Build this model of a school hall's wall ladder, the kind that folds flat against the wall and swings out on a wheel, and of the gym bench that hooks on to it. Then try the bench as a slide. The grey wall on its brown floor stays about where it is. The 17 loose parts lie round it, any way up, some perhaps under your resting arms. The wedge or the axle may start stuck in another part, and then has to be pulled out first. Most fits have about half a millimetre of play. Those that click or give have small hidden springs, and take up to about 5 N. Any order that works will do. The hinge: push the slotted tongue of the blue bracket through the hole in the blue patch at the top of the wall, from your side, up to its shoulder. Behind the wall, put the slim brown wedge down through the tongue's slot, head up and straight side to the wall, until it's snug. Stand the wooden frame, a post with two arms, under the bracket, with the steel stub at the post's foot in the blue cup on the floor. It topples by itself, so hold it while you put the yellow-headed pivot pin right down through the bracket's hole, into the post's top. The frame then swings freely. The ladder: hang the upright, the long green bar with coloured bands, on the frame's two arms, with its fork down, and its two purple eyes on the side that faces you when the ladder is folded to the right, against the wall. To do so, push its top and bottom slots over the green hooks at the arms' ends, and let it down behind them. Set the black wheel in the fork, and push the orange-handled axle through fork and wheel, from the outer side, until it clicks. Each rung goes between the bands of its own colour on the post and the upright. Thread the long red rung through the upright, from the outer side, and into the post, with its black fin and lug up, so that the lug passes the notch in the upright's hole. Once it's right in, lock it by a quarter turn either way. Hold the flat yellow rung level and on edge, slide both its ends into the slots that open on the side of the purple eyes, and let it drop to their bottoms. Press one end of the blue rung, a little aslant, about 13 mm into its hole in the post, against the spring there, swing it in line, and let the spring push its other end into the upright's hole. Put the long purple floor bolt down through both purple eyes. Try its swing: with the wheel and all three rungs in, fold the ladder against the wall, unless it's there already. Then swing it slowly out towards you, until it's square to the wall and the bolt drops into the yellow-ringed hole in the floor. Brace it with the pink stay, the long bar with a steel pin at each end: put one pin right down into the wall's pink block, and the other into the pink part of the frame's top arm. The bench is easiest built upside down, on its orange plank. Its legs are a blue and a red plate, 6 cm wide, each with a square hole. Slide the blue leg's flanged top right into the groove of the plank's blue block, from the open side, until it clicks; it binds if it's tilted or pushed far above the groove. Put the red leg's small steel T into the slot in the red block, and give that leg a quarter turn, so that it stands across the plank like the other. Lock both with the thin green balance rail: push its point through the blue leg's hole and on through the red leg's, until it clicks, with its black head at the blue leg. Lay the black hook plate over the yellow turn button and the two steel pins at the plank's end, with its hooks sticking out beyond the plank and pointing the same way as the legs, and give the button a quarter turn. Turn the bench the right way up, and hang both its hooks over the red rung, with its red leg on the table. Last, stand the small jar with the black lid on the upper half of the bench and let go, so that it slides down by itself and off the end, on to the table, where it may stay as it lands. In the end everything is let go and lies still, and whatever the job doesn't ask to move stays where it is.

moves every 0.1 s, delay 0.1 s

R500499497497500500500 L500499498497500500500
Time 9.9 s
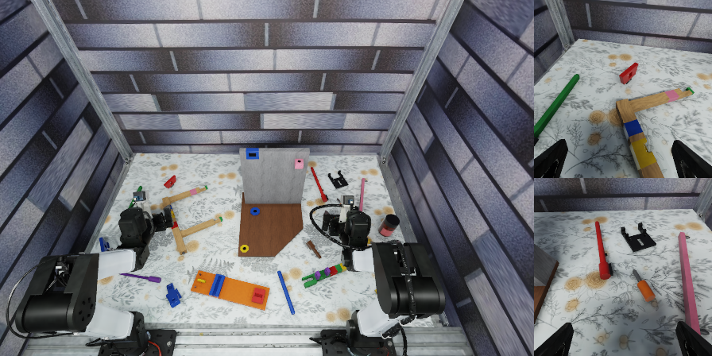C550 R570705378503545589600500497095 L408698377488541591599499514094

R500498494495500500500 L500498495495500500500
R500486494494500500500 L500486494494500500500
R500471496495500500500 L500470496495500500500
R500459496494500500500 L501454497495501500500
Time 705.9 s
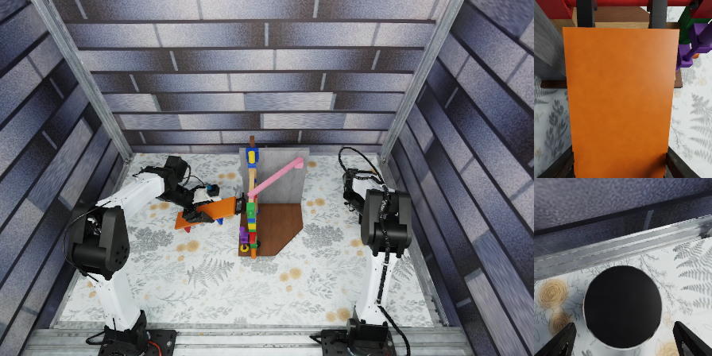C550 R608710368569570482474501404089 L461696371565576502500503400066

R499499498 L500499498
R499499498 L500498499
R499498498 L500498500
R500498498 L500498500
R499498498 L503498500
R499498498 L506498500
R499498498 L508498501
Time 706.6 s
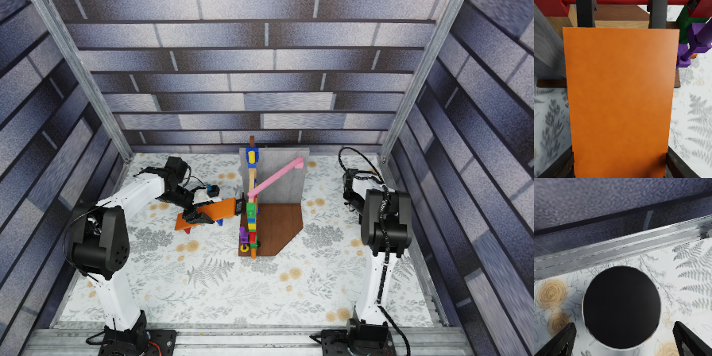C550 R608710368569570482474501403089 L461696370565576501500502400066

R499498498 L507498502
R499498498 L507498503
R499499499 L507498504
L508498503
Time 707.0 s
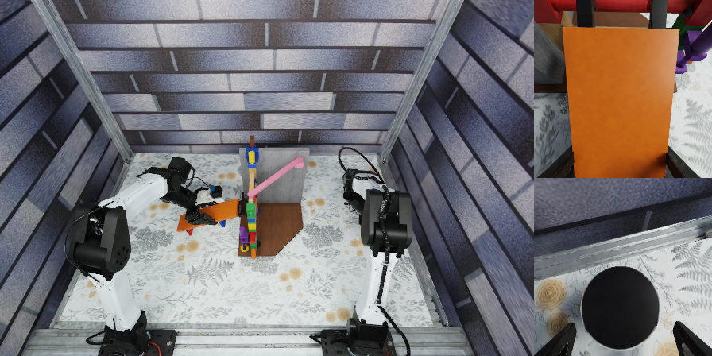C550 R608710367569570482474500403089 L464696369565576500500500400066

L508498504502499500490
L508498504
L507498504
L508498504503499501490
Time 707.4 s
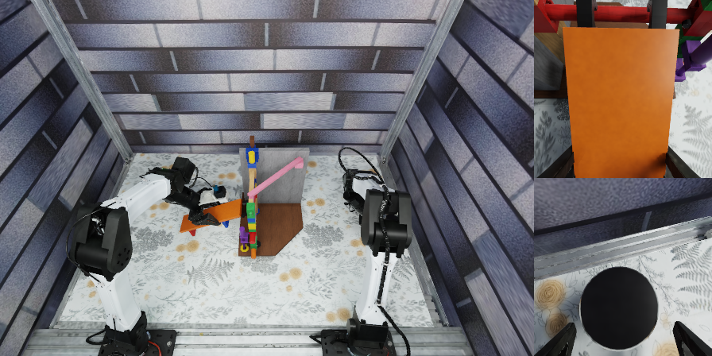C550 R608710367569570481474500403089 L467696368566575499500499400066

L506499505503499501490
L506499504503499501490
L505501504503500501490
L503501505503500501490
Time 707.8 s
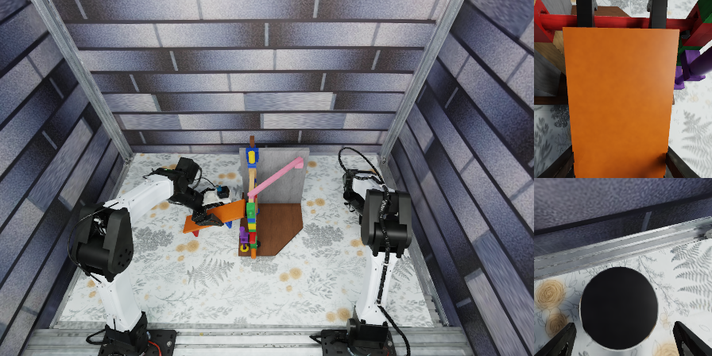C550 R608710367569570481474500403089 L469696368566575499500498400066

L501500506504499501490
L499500506504499501490
L499500506504499501490
L499499506504499501490
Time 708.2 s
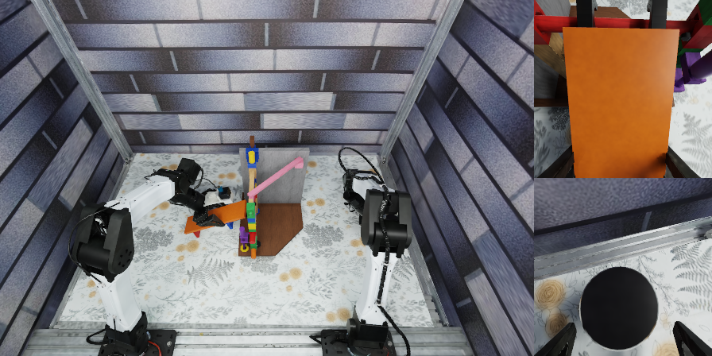C550 R608710367569570481474500403089 L470697367566575498500498400066

L499498507504499501490
L499498506504500501490
L499497506504500501490
L499498506504500501490
L499498506504500501490
L499498506504500501490
L499497506504500501490
L499497506504500501490
L499498506504500501490
L499498506504500501490
L499498506504500501490
L499498506504500501490
L499498506504500501490
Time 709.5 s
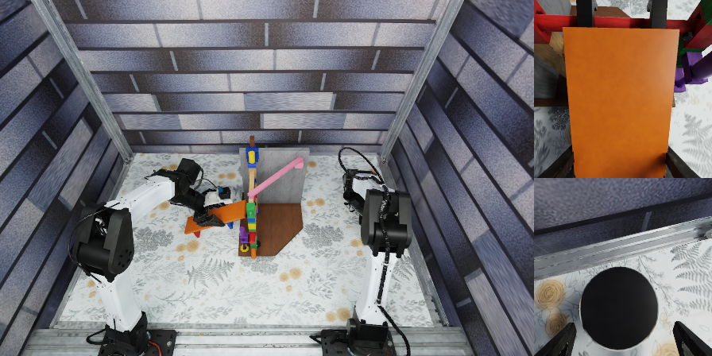C550 R608710367569570481474500403089 L470697368566575499500499400066

L499498505503500501490
L498498504503500502490
L498498503
L498498503
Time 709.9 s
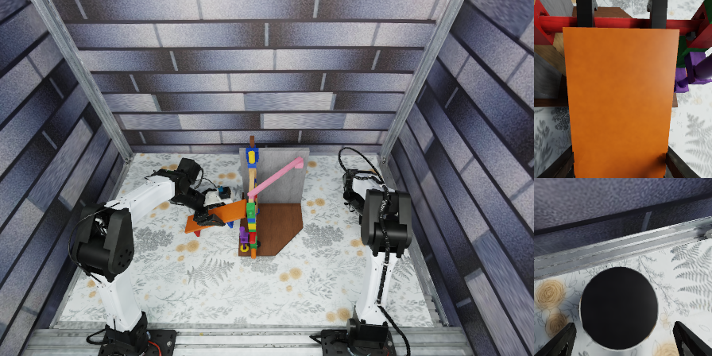C550 R608710367569570481474500403089 L470697368566575500500500400066

L499498503
L499497502
L500497502
L500497502
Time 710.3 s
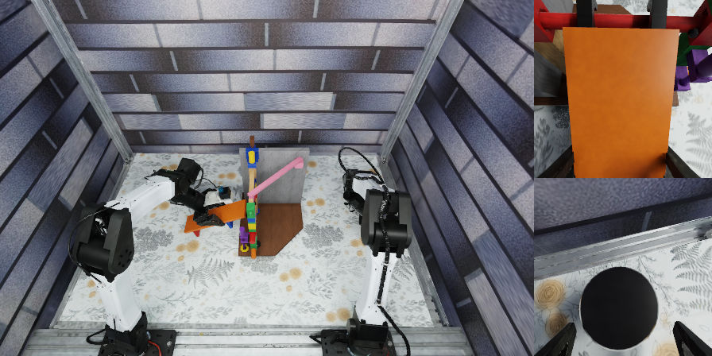C550 R608710367569570481474500403089 L470697368565576500500500400066

L500497502
L501497502
L502498502
L502499502
L502500502
L502500502
L501501501
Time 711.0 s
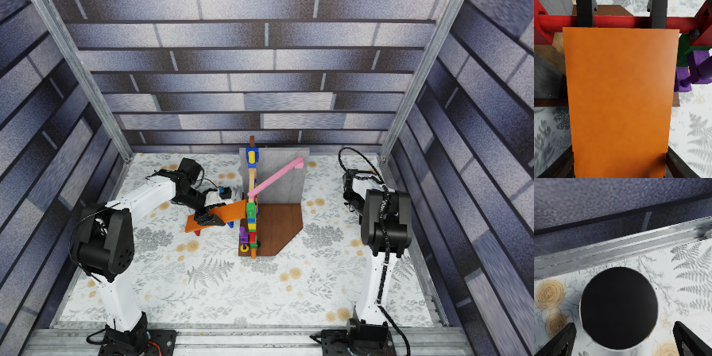C550 R608710367569570481474500403089 L470697369565576501500501400066

L501503500
L501504500
L501506499
L500508498
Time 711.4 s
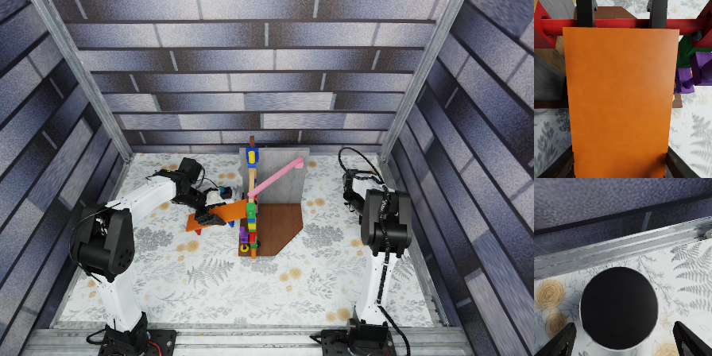C550 R608710367569570481474500403089 L471697369565576502499503400066

L499509497498499502490
L499510498498498502490
L499510498498498502490
L499511497498499502490
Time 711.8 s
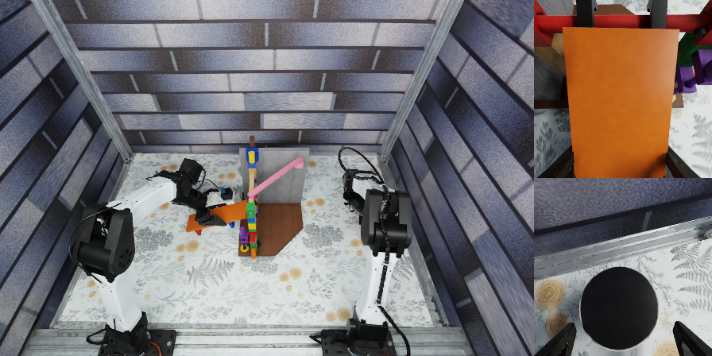C550 R608710367569570481474500403089 L471698369565576502500503400066

L498510497497499502490
L498509497497499502490
L498508497497499502490
L498508497497499502490
L498508497497499502490
L498508497497499502490
L499508497497499502490
L498508497497499502490
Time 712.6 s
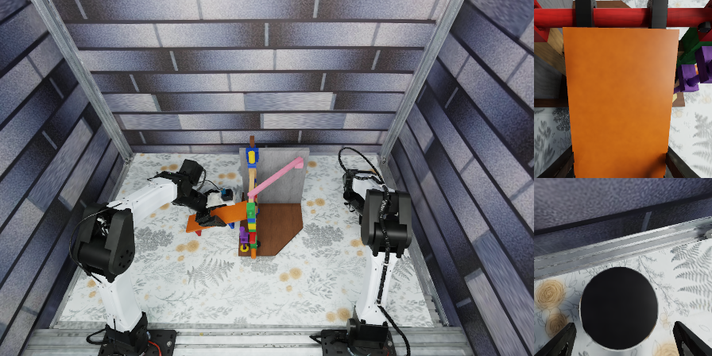C550 R608710367569570481474500403089 L471699369564577502500503400066

L498508497497499501490
L498508497497499501490
L498508497497499501490
L498508497497499501490
L498508497497499501490
L498508497497499501490
L498507497498499502490
L498507498
L500500500500500500490
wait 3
R504505502500500501500 L500500500500500500526
R507511504501500502500 L500500500500500500526
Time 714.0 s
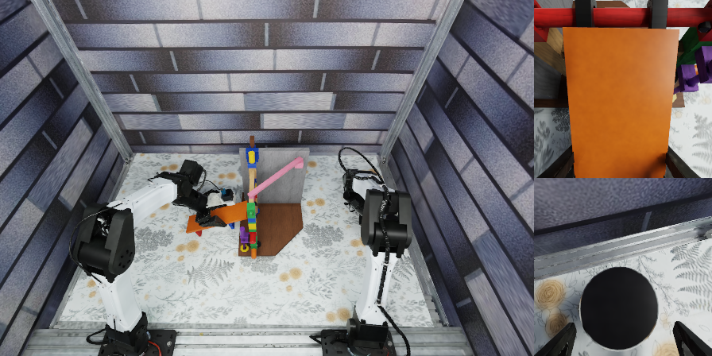C550 R608710367569570481474500403089 L471699369564577502500503400068

R511516504 L500500500500500500523
R514521503
R513523500
R511523499499500502500
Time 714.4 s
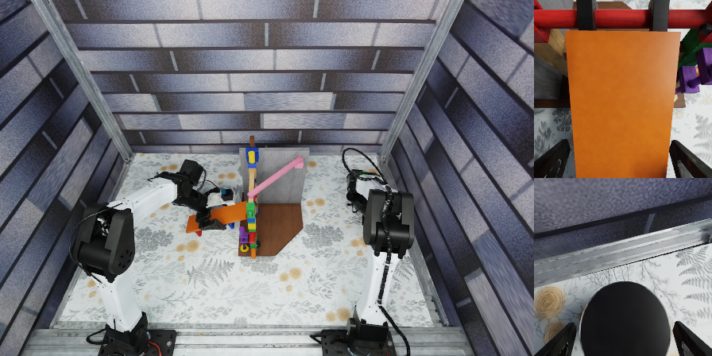C550 R612712367569570482474500404089 L471699369564576502500503400090

R507519500
R504517501
R502516500 L494496496498501501500
R501516499 L489491493497501501500
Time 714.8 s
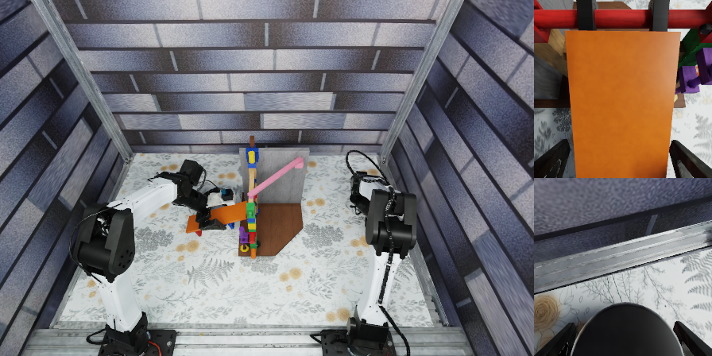C550 R614713367569570482474500403089 L471699369564576502500503400090

R501515499 L483482493
R501515499 L480473496
R501514500 L477467502507500501500
R501513500 L477467504513499503500
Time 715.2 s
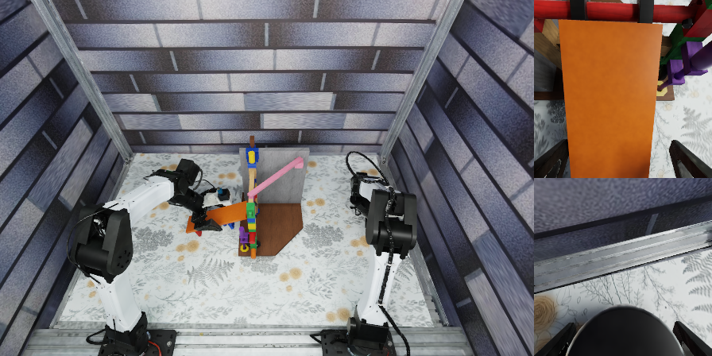C550 R614714366569570482474500403089 L466695368563577501501500400090

R500513500 L478473489519498508500
R500513500 L477482477523497513500
R500513500 L473490463528496516500
R500513500 L472490462533495517500
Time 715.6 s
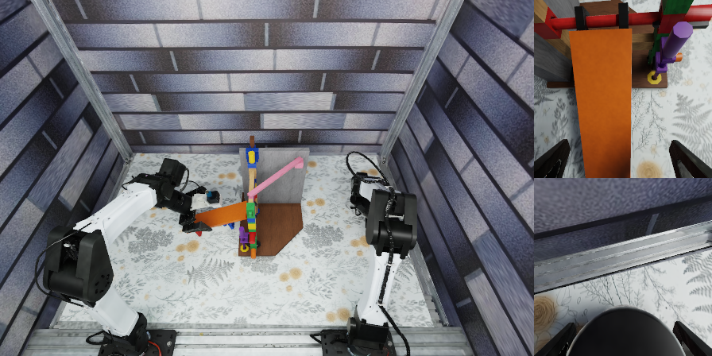C550 R614714366569570482474500403089 L459687358557580517502519402090

R500513500 L474493463535495516500
R500513500 L474494468536494515500
R500511500 L477497476533494512500
R499508499 L479499480530495510500
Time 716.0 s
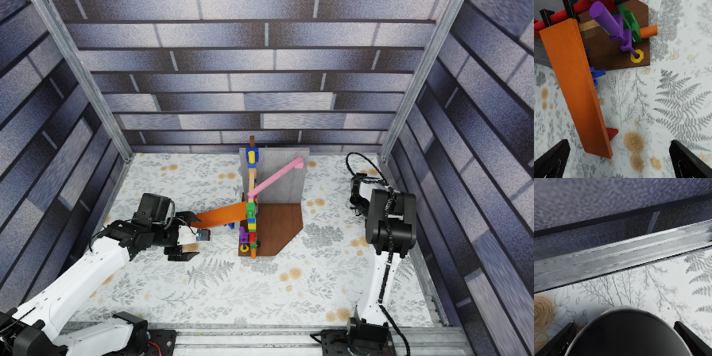C550 R615716366568570481474499403089 L453686340547577544498551414090

R499504500 L484499487525496508500
R499502500 L487499490522497506500
R499502500 L490499495518498505500
R499502500 L492499497516498504500
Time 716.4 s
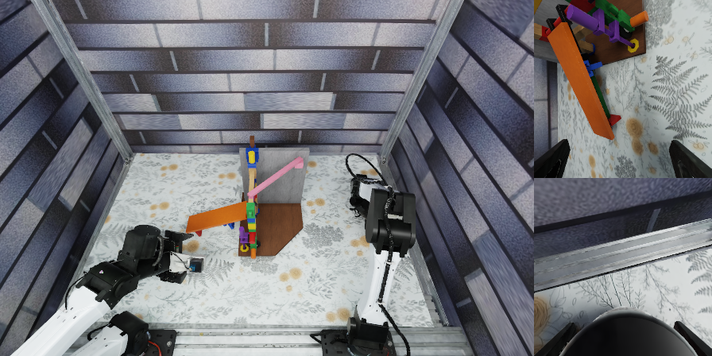C550 R615717366568570481474499403089 L449687331544567560495568427090

R499502500 L495497501512498504500
R499502500 L496497504509498503500
R499502500 L497495507507498502500
R498501500 L497496507506498502500
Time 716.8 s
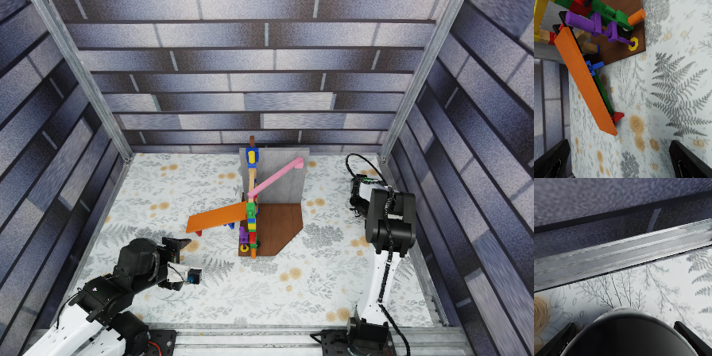C550 R615717366568570481474499403089 L449687329543563564494573432090

L498496507506499501500
L499496506505499501500
L499495506505499501500
L499494507505499501500
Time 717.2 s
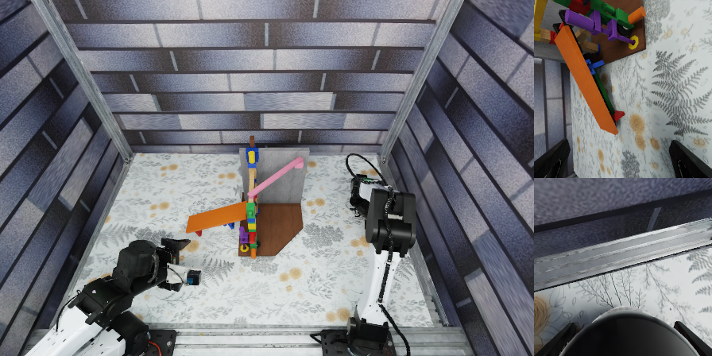C550 R615717366568571481474499403089 L448687329543563565493574433090

L499495507505498501500
L499495507504498501500
L499495507504498501500
L498495507504498501500
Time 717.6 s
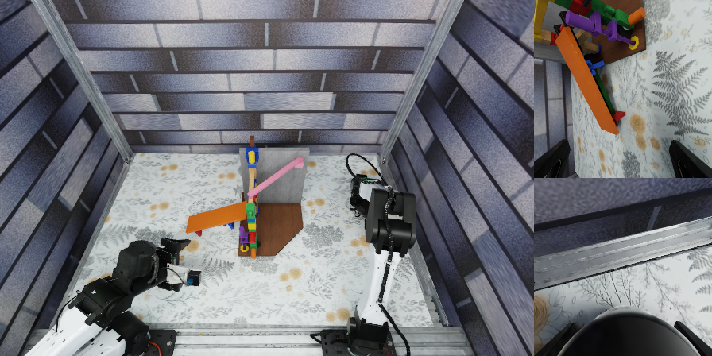C550 R614717366568571481474499403089 L449687329544562565493574433090

L498495507504498501500
L499495507504498501500
L499495507504498501500
L499495507504498501500
L498495507504498501500
L498495507504498500500
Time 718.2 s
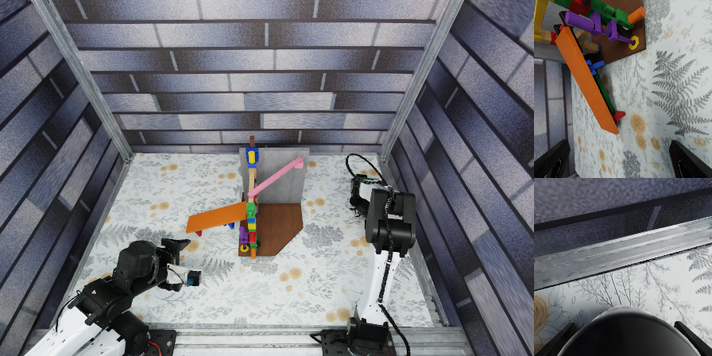C550 R614717366568571481474499403089 L449687329543562565493574433090

L499495507504498500500
L499495507504498500500
L499496507504498501500
L499496507503498501500
L498496507503498501500
L499496507503498500500
L499496507503498500500
L499496507503498501500
L499496507503498500500
L499496507503498500500
L499496507503498501500
L499496507503498501500
L498496507503498500500
L498497507503498501500
L498498506502498501500
L499498505
L498498506
L498498506502498501500
L498498506503498501500
L499497506503499501500
L498497506503498501500
L498496507503498501500
L499496507503498501500
L499496507503498500500
L499496507504498500500
L499496507504498500500
L499496507503498500500
L499495508504498500500
L499494508504498500500
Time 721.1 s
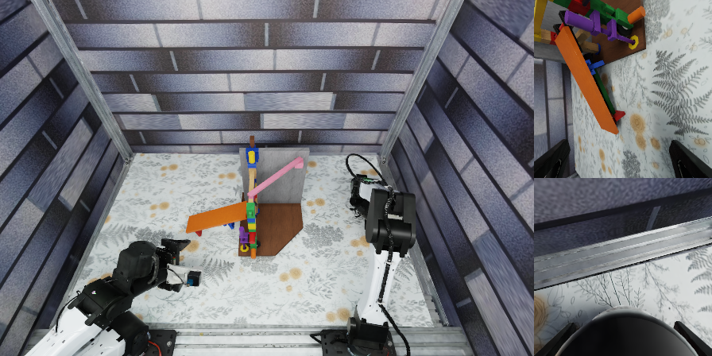C550 R614717366568571481474499403089 L449687329543562565493574434090

L499494508504498500500
L499495508504498500500
L499495507504499500500
L499495507504499500500
L499495507503499500500
L500495507503499500500
L500495507503499500500
L500495507503499500500
L500495507503499501500
L500495507503499501500
L500495507503499500500
L499494507504498500500
L499494507504499500500
L500494507504499500500
L499494507504499500500
L500494507504499500500
L500494507504499500500
L500494507504499500500
L500494507504499500500
L500494507504499500500
L499495506503499500500
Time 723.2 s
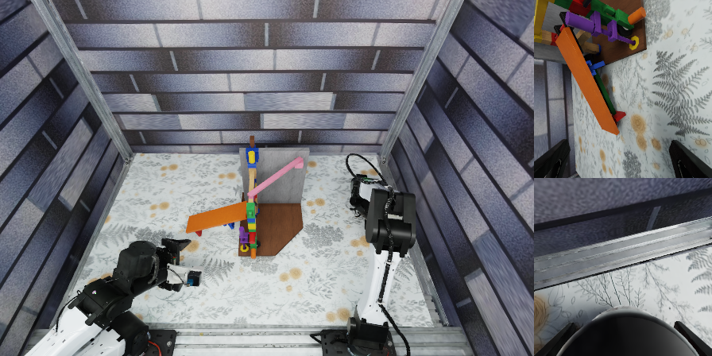C550 R614717366568571481474499403089 L449687329544561566493575434090

L499497505
L498498504
L498499503
L498499503
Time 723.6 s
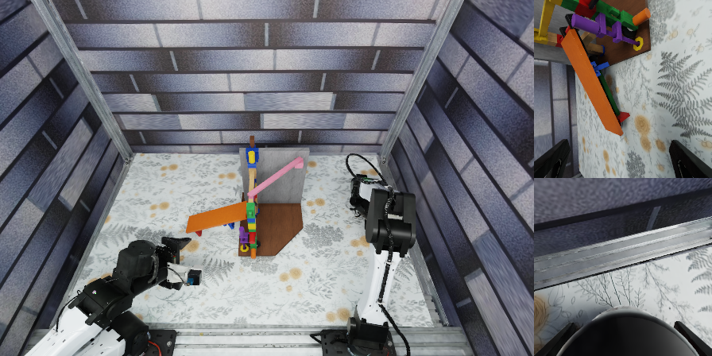C550 R614717366568571481474499403089 L449686330544560566493576436090

L498499502
L498499502
R500500500500500500460 L498499502
R501500500500500500460 L498499502
R500500500500500500460 L499499502
R500501500500500500460 L499499502
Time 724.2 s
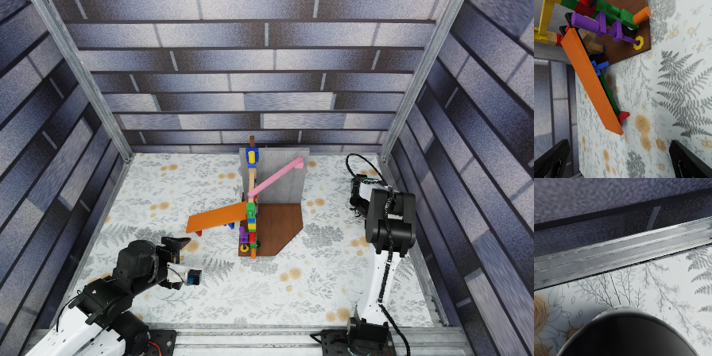C550 R614717366568571481474499403049 L449686330544560567493576436090

R500501500500500500460 L499499502
R500500500500500500460
R500500500500500500460 L499499501
hold
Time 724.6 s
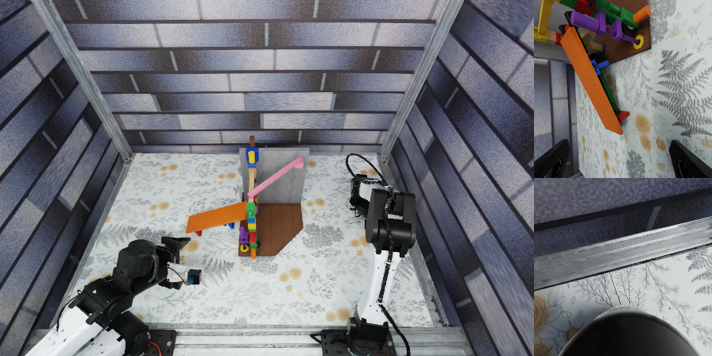C550 R614717366568571481474499403049 L448686331543561567493576436090

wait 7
R500491498498500500490
R500482495497500500490
R499469497497499500490
R497459499498498500490
R487447506500493501490
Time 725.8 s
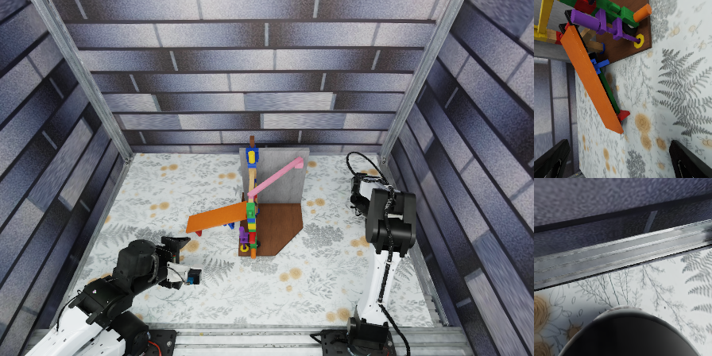C550 R614714366567571478474495404049 L448686331543561567493576436090

R478438512502488503490
R463427517504481504490
R454422521506476505490
R448422517505473506490
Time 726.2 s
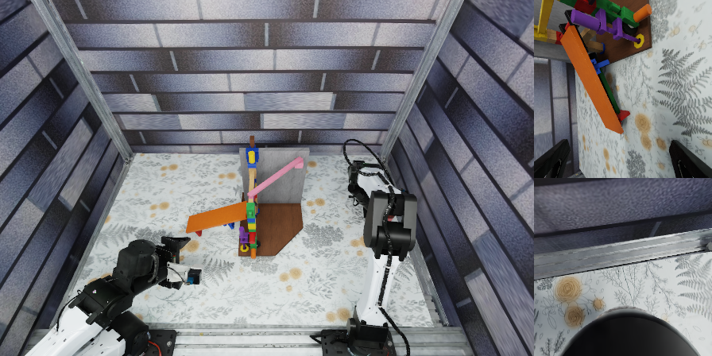C550 R605698373566574491488498401049 L448686331543561567493576436090

R447424514504471506490
R447427509503470505490
R446428506504468505490
R445429502504467504490
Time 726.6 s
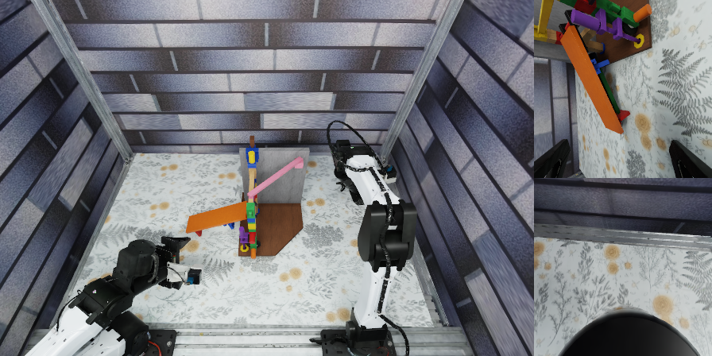C550 R587678379561578514518503402049 L448686331543561567493576436090

R445428500505465503490
R445429497506464502490
R445430495506463502490
R444432493507462501490
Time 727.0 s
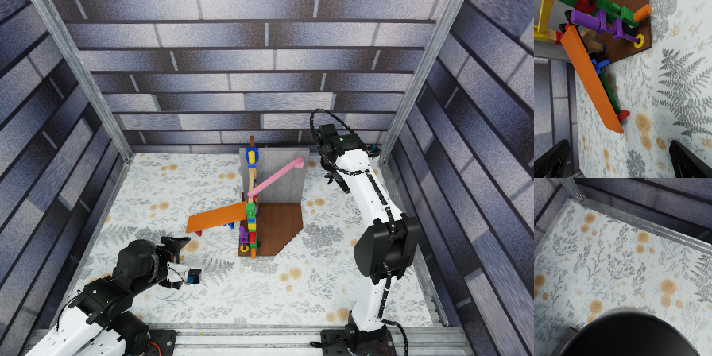C550 R568659380549579536551507414049 L448686331543561567493576436090

R443433493508461500490
R442436491509460499490
R441437491510459499490
R440440490511458498490
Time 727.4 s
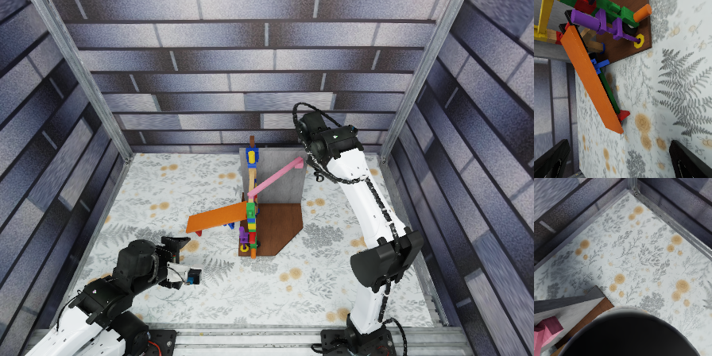C550 R549644378531578555580509441049 L448686331543561567493576436090

R438441490512458497490
R435446491513458496490
R432450493514458496490
R427464496512458494490
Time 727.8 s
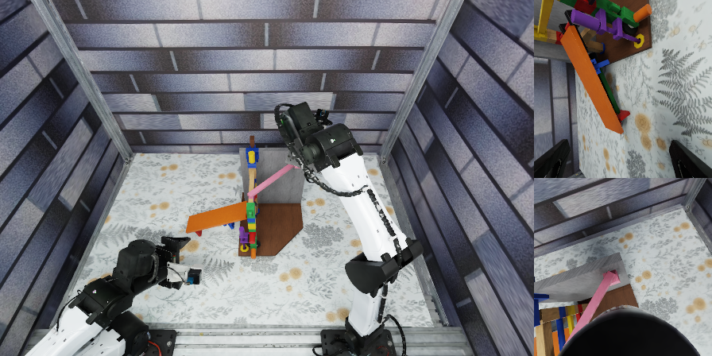C550 R529629374507572570598510480049 L448686331543561567493576436090

R422474500511458493490
R417484501511459493490
R416488500511460494490
R417496499511461494490
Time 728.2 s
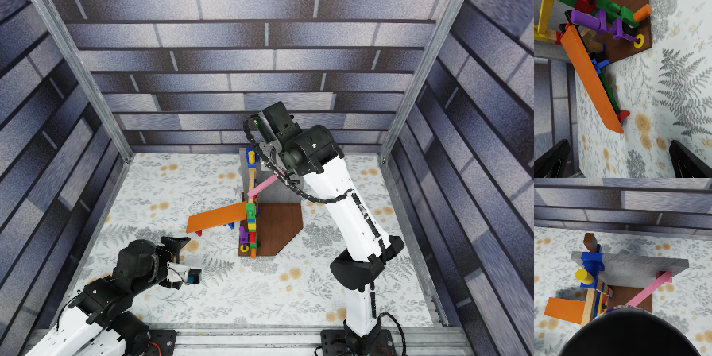C550 R506629372487571569598498521049 L448686331543561567493576436090

R417499500511462495490
R420510500509464494490
R421517500508466494490
R428528500505468493490
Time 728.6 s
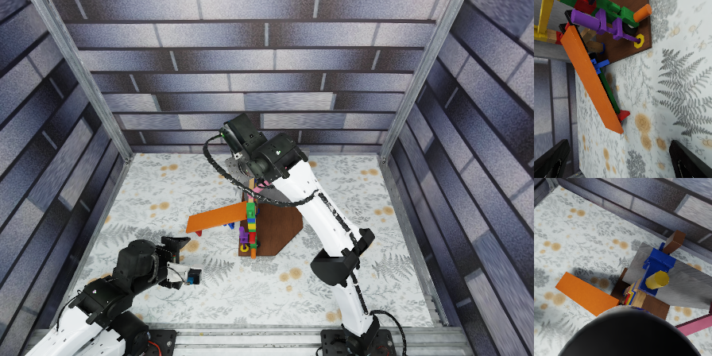C550 R484639371473575561583486554049 L448686331543561567493576436090

R434535499504470493490
R445541501502473493490
R452546502500475493490
R462548504499479494490
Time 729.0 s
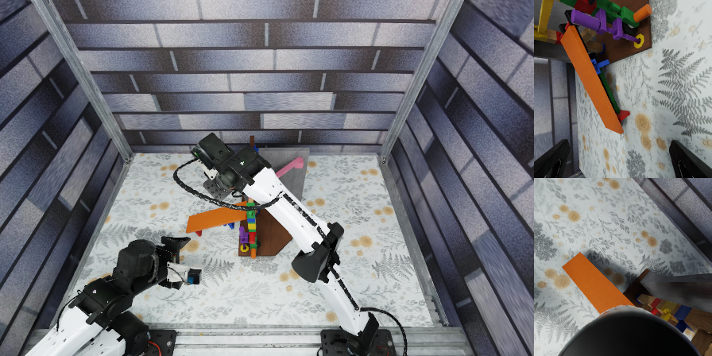C550 R470659369472583549563478574049 L448686331543561567493576436090

R469550506498481495490
R479545506499485497490
R483537508500488500490
R489527508501492502490
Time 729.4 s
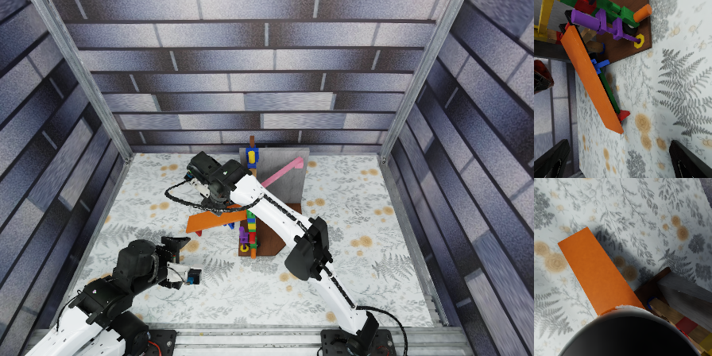C550 R467681368481591536549477584049 L448686331543561567493576436090

R491516508502494504490
R492503509503496507490
R492493508504497508490
R490484508505497509490
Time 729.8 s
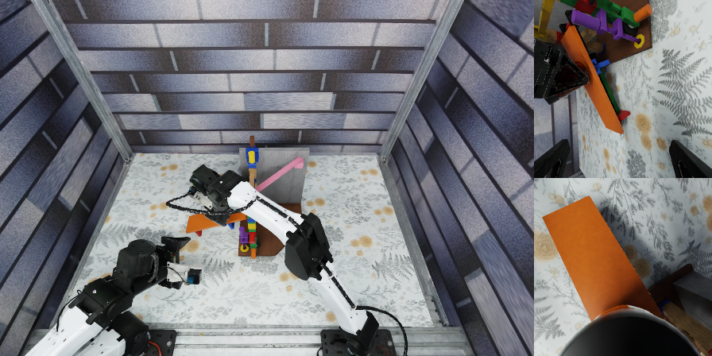C550 R468692368483593533545478587049 L448686331543561567493576436090

R493483505504498508490
R495482504503498507490
R496482503503498507490
R497482503503498507490
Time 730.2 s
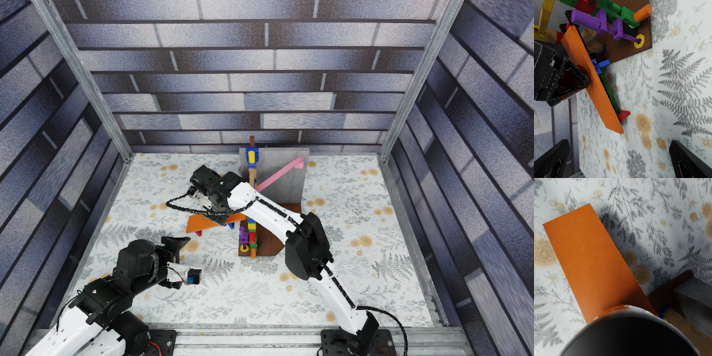C550 R467692369482593533544477587049 L448686331543561567493576436090

R497482503503499506490
R497481503503499506490
R497481503503499506490
R497482503503499506490
